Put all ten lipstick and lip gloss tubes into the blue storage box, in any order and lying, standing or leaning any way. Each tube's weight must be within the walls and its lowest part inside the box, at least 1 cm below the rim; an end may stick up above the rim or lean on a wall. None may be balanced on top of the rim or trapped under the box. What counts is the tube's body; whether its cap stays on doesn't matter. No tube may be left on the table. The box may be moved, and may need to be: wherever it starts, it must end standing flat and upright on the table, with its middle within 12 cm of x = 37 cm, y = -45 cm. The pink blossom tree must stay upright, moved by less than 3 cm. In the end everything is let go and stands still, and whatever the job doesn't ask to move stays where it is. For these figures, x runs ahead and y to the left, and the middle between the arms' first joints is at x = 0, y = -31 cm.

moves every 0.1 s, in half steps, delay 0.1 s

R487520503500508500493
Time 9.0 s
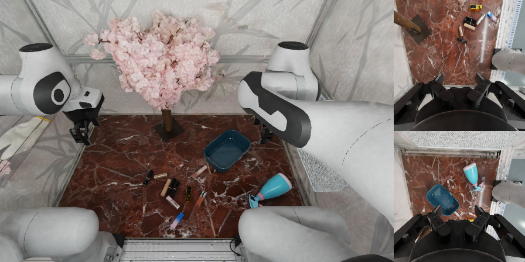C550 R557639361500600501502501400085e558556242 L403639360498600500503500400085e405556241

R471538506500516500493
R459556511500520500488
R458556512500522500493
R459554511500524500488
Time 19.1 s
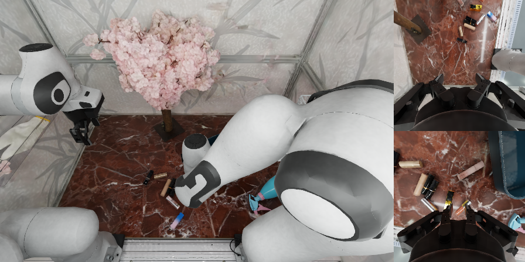C550 R496700334500600500596500528032e545549283 L403639360498600500503500400085e405556241

R445510479500462500500
R443510480500462500500
R445510479500462500500
R449512480500466500500
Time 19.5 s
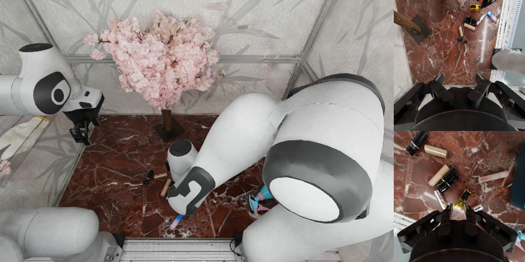C550 R486702330500600500586500551032e542550287 L403639360498600500503500400085e405556241

R457510484498470501500
R466508487498476501500
R482504494500488500500
R483506496500492500500
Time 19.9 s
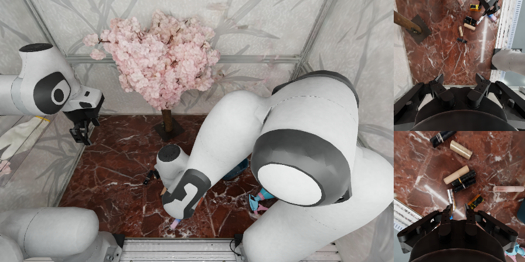C550 R478703327500600500575500567032e539551292 L403639360498600500503500400085e405556241

R485510495500492500500
R481512493500492500500
R483510496500494500500
R486508496500494500500
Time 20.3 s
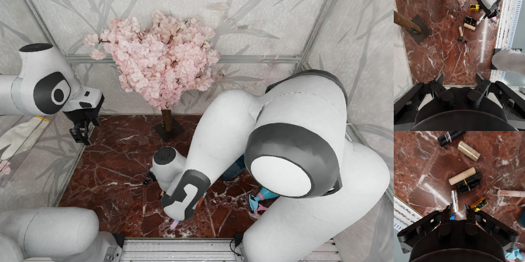C550 R475705325500600500570500571032e537553295 L403639360498600500503500400085e405556241

R486506496500494500500
R486508496500494500500
R489506496
R493504501
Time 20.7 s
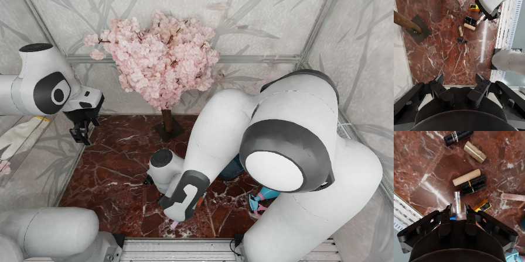C550 R473706324501600500567500574032e536553297 L403639360498600500503500400085e405556241

hold
hold
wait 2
R497514500500498500500
R497526500
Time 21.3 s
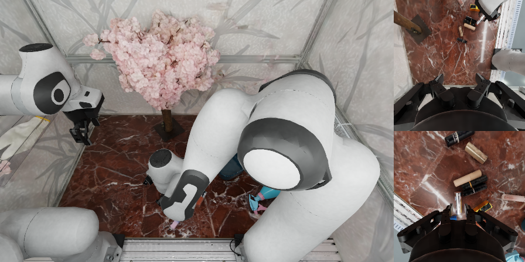C550 R473707324500600500567500574032e535554298 L403639360498600500503500400085e405556241

R499526498
R498518501
R500512503501498502500
R497516500
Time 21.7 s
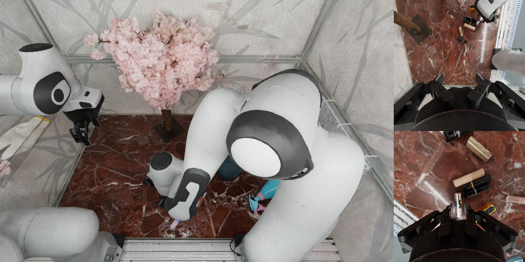C550 R473711324500600500566500575032e532556302 L403639360498600500503500400085e405556241

R500518500
R498514501
R498512501
R498508501500500500468
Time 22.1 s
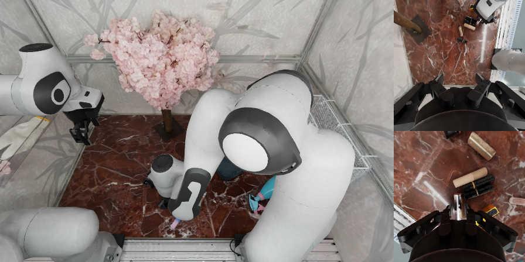C550 R473714324500600500566500575032e530558305 L403639360498600500503500400085e405556241

R498504501500500500468
R498500501500500500471
R500500500500500500479
R500500500500500500479
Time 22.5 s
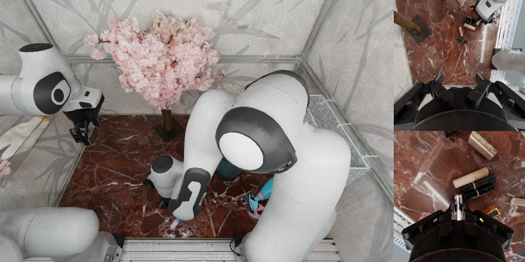C550 R472715324500600500566500575021e531558304 L403639360498600500503500400085e405556241

R500500500500500500479
R504466502500504500490
R505432503500510500490
R527428514502522499490
R542452519500532500490
R552484527497536500490
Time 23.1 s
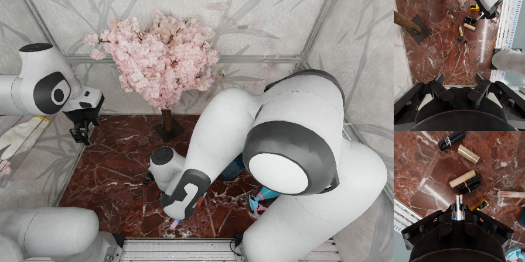C550 R475704326500600501575499566021e538552294 L403639360498600500503500400085e405556241

R553486534498536501490
R551484532500536500490
R553484528500536500490
R554486533500536500490
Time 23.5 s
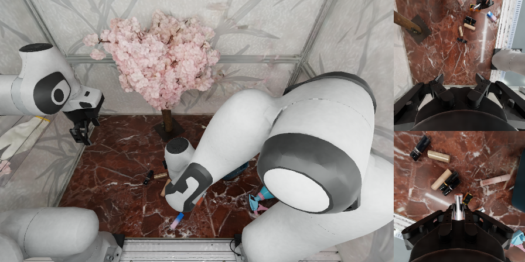C550 R486701333500600500590500543021e542550288 L403639360498600500503500400085e405556241

R553486534500536500490
R553486531500536500490
R552486530500536500490
R551486532500536500490
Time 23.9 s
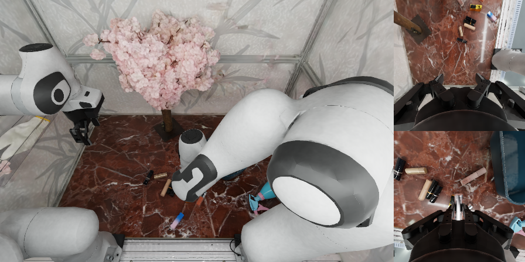C550 R496698340499600500598501518021e545549284 L403639360498600500503500400085e405556241

R554486533499538498490
R554486533499538498490
R551484532500536500490
R551488532500536500490
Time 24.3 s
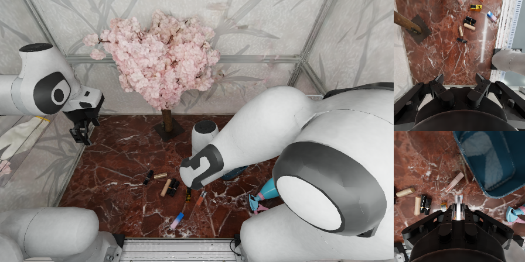C550 R507696347500600500599500489021e548549281 L403639360498600500503500400085e405556241

R553490531500536500490
R553494531500536500490
R554496533500536500490
R554498533499536498490
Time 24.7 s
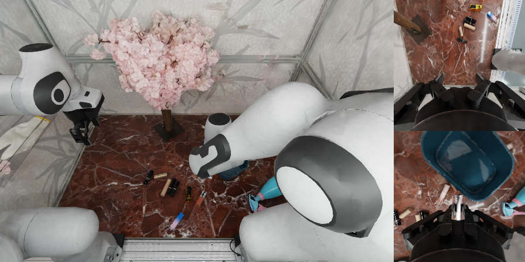C550 R519694355499600500592501460021e550548281 L403639360498600500503500400085e405556241

R554500535499536498490
R551502535499536498490
R551506535500536500490
R543522529500536500490
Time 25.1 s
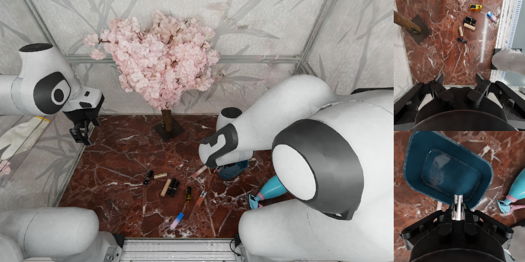C550 R529694361500600500579500439021e551549285 L403639360498600500503500400085e405556241

R534540524500536500490
R517554514500532500490
R509548511502528499490
R505538506502522499490
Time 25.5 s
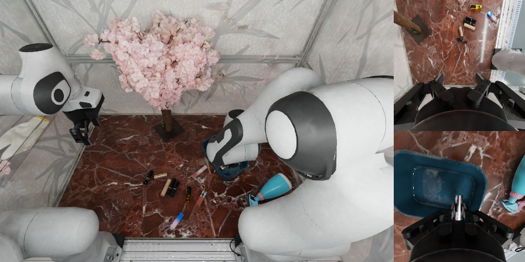C550 R535702365499600500561500421021e552550296 L403639360498600500503500400085e405556241

R503528503502514499490
R503524503500510500490
R503520503500508500490
R500516503
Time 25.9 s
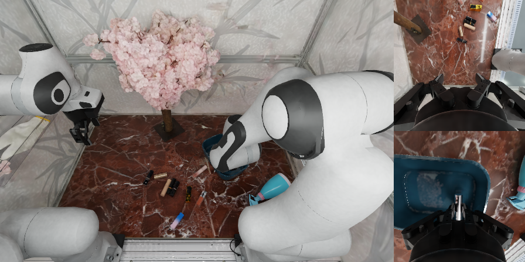C550 R536709365500600500552500415021e554553305 L403639360498600500503500400085e405556241

R500516503500504500490
R498514501500506500490
R500514503
R500510503500504500490
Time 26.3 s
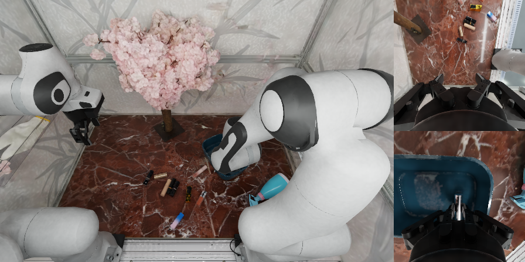C550 R536711365500600500549500413021e554554309 L403639360498600500503500400085e405556241

R500506500500502500514
R500504503500500500508
R500502500500500500508
hold
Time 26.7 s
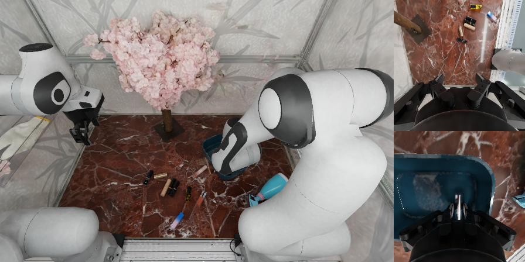C550 R536712365500600499549500413029e554555310 L403639360498600500503500400085e405556241

hold
hold
hold
R493464501500498500500
R484430500500494500500
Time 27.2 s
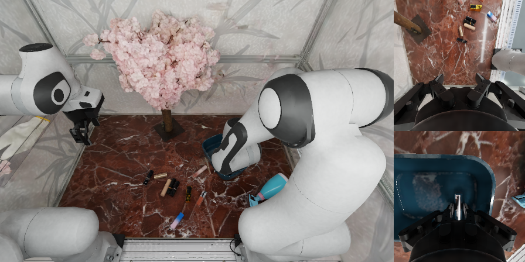C550 R535711366500600500549500413029e553554306 L403639360498600500503500400085e405556241

R472418495500490500500
R461438488500490500500
R451468489498492501500
R447474493498492501500
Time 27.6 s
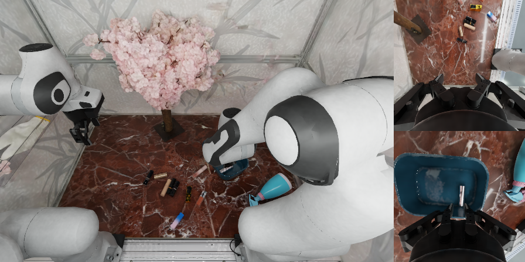C550 R528698365500600500555500416029e551550293 L403639360498600500503500400085e405556241

R441482495500490500500
R439494494500490500500
R441510492499492498500
R442516497499492498500
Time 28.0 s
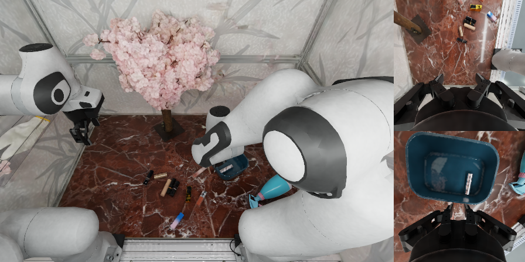C550 R517696364500600501560501420029e549550291 L403639360498600500503500400085e405556241

R449524499500492500500
R461526497
R472526498500496500500
R484514500
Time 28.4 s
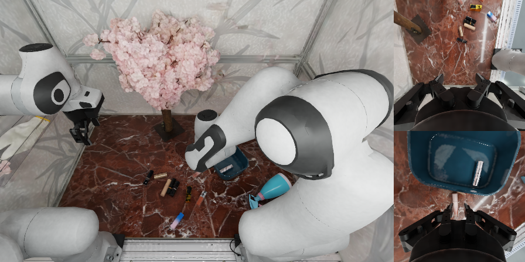C550 R507700363500600500564500423029e547551299 L403639360498600500503500400085e405556241

R488512502
R493514501500498500500
R489518499
R487516500
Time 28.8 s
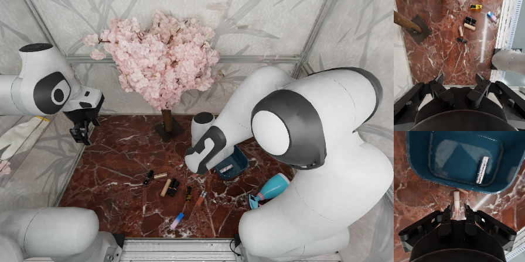C550 R504704363500600500565500424029e547553304 L403639360498600500503500400085e405556241

R491510502500498500500
R492510499
R492512499
R493510501
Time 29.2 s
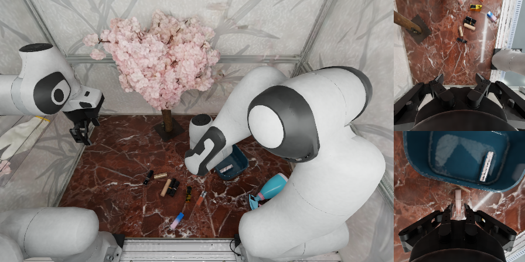C550 R502706363500600500566500424029e546554307 L403639360498600500503500400085e405556241

R496506501
hold
hold
hold
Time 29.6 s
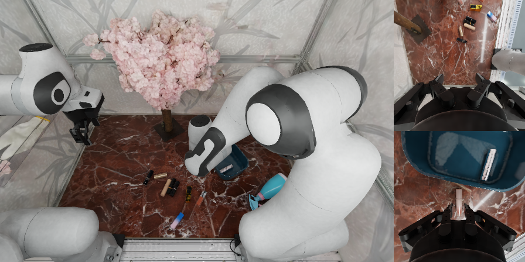C550 R502707363500600500566500424029e546555309 L403639360498600500503500400085e405556241

R503512500500498500500
R503524500
R500524500
R498518501
R498512501
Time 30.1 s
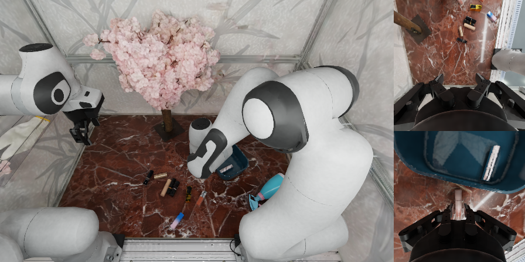C550 R502711363500600500566500425029e546557312 L403639360498600500503500400085e405556241

R500516500502498499500
R498518501
R500514503
R500512503
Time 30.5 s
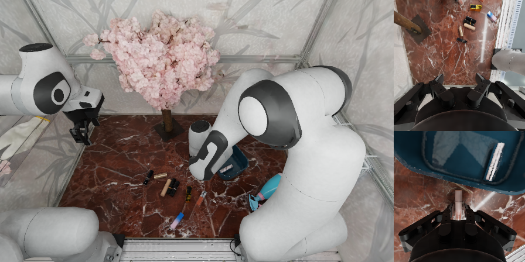C550 R502713363500600500567500426029e545558315 L403639360498600500503500400085e405556241

R498508501500498500472
R498504501500498500472
R498500501500500500475
R500500500500500500482
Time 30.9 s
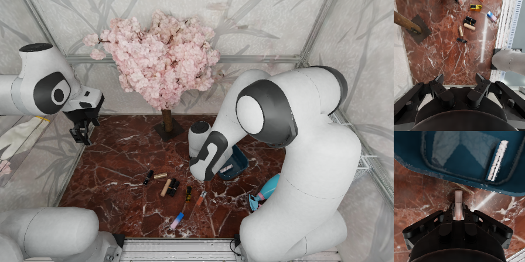C550 R502715363500600500567500426019e544559315 L403639360498600500503500400085e405556241

R500500500500500500482
R500500500500500500482
R501460502
R500420500500504500490
R511390501499508498490
R516392497499510498490
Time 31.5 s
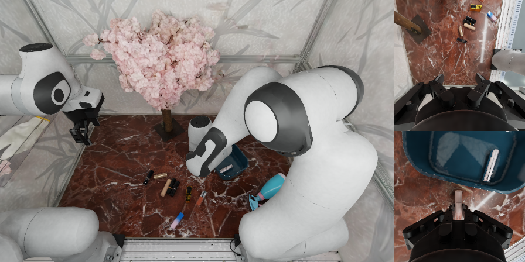C550 R502705364500600501566501425019e546555308 L403639360498600500503500400085e405556241

R533434508498508501490
R551468520498506501490
R565498526497508500490
R564502529498508501490
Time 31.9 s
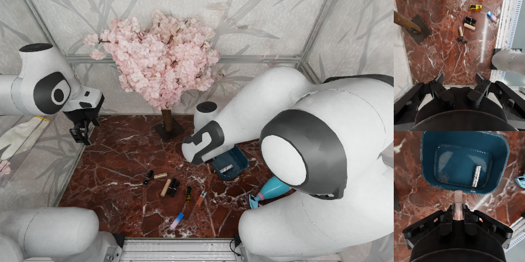C550 R510692366500600501561500421019e548550291 L403639360498600500503500400085e405556241

R559498529500506500490
R560500527500506500490
R560504527500506500490
R560508530500506500490
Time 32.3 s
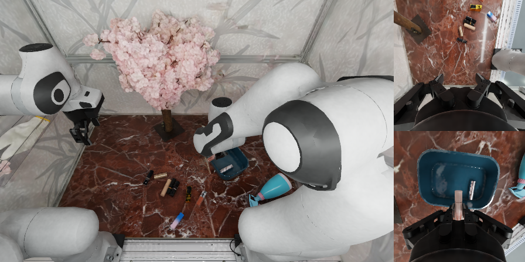C550 R524692373500600500556500417019e551550294 L403639360498600500503500400085e405556241

R544532523500506500490
R530552517500508500490
R514564507500508500490
R508552506
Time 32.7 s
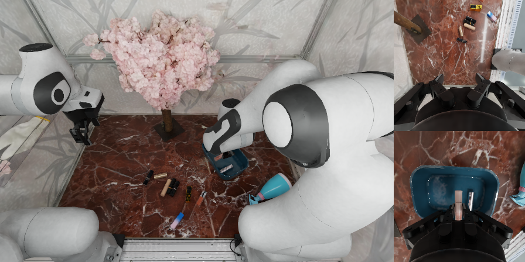C550 R531701376500600500551500414019e553552303 L403639360498600500503500400085e405556241

R506538508500504500490
R503520503
R501518502
R498518501
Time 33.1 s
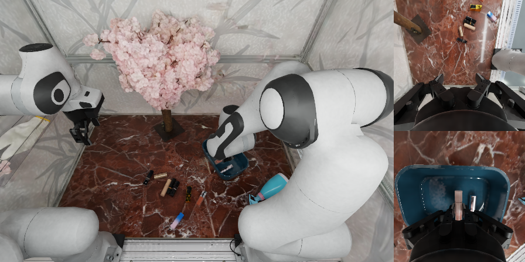C550 R532707377500600500550500413019e555555311 L403639360498600500503500400085e405556241

R498522501
R500520503
R501514502
R500514500500502500490
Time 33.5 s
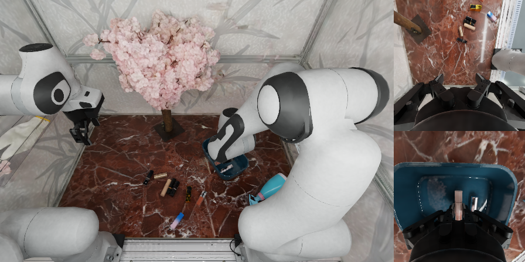C550 R532710377500600500550500413019e555557314 L403639360498600500503500400085e405556241

R500516500
R500514503
R500508503502500499514
R498504501502500499508
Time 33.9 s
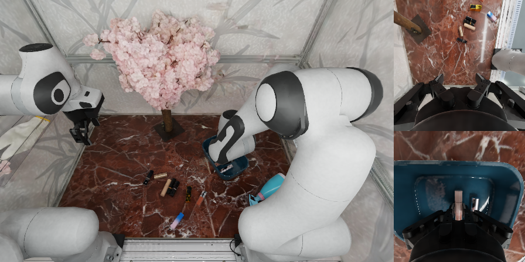C550 R532713377500600500549500413019e555558317 L403639360498600500503500400085e405556241

R500500500500502500508
hold
hold
hold
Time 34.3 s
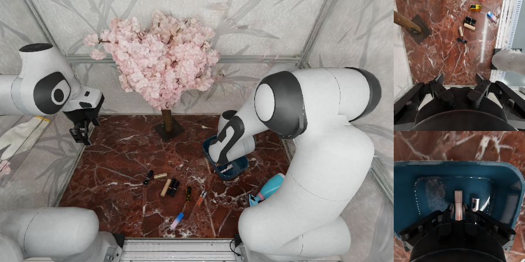C550 R532713377500600500548500413026e555558317 L403639360498600500503500400085e405556241

hold
R493464498
R483428496500504500500
R468416490500506500500
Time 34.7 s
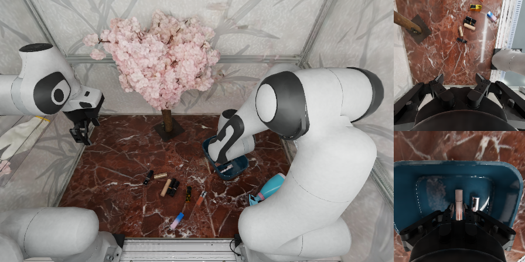C550 R531710377500600500548500412026e554557314 L403639360498600500503500400085e405556241

R457436484500506500500
R448466482498506501500
R447470484500506500500
R439478484499506498500
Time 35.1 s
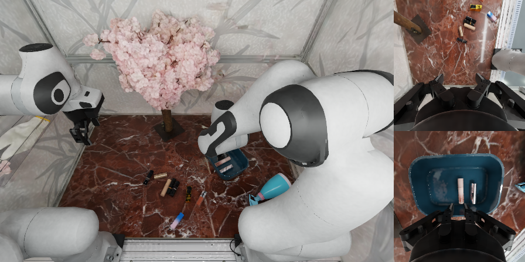C550 R522698374500600500544500410026e551552301 L403639360498600500503500400085e405556241

R436488484500508500500
R436502484500508500500
R437506485500506500500
R435510485500506500500
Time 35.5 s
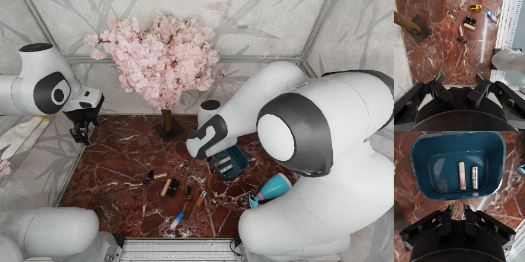C550 R508696370500600500540500408026e548552300 L403639360498600500503500400085e405556241

R433510486500506500500
R437510488500506500500
R437510488500506500500
R436512486500508500506
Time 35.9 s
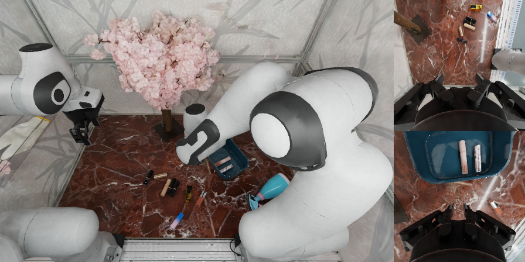C550 R496698367500600500536500407026e546553303 L403639360498600500503500400085e405556241

R435512485502508499506
R435512485502506499505
R436510486502506499500
R438510489500506500500
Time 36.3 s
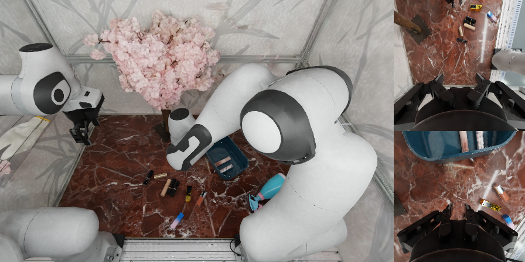C550 R483700364500600500532500405033e542556308 L403639360498600500503500400085e405556241

R437510488500506500500
R437512488500506500500
R437512485500506497500
R464508494
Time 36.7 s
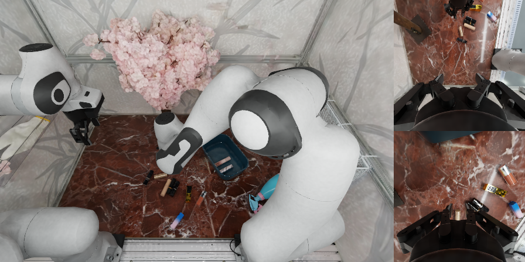C550 R468702360499600500527500404033e537559312 L403639360498600500503500400085e405556241

R468506496502504499500
R471506496501506502500
R458510491
R474506494
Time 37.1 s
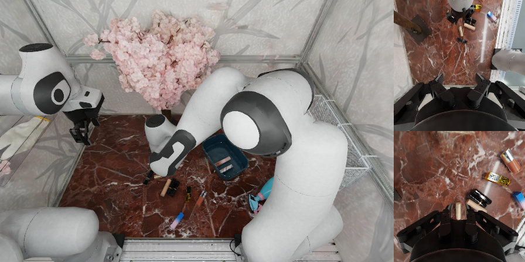C550 R462703359499600500525500403033e534561314 L403639360498600500503500400085e405556241

R486506502502502499500
R487508500
R480510496
R482510497
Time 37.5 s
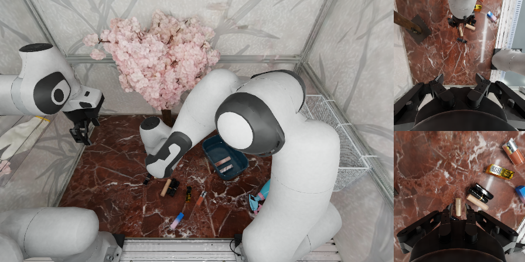C550 R458705358499600500524500403033e531562315 L403639360498600500503500400085e405556241

R487506500502502499500
R487506500
R486508496
R489508499499502498500
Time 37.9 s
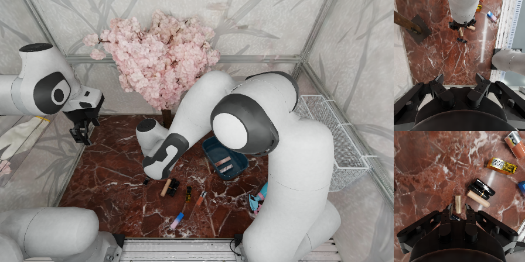C550 R455706357500600500523500403033e529564316 L403639360498600500503500400085e405556241

R496504501
hold
hold
hold
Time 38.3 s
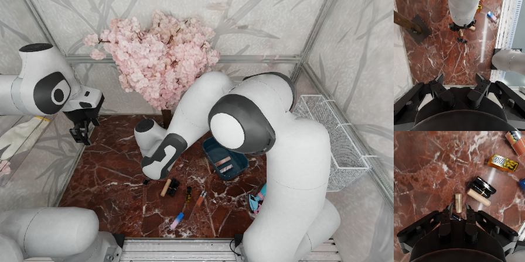C550 R454707357500600499523499403033e528565317 L403639360498600500503500400085e405556241

hold
R500512500500498500500
R500524500
R497526500
R495522504501498502500
R495514504
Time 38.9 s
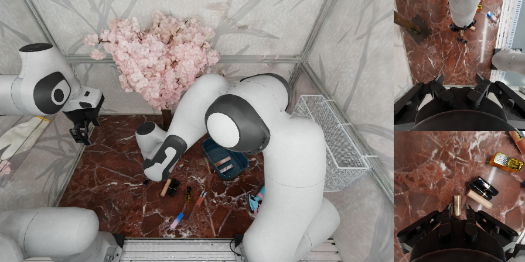C550 R454711357500600499524499403033e527567319 L403639360498600500503500400085e405556241

R497516503503498500500
R498518501
R497516503500498500500
R497514503
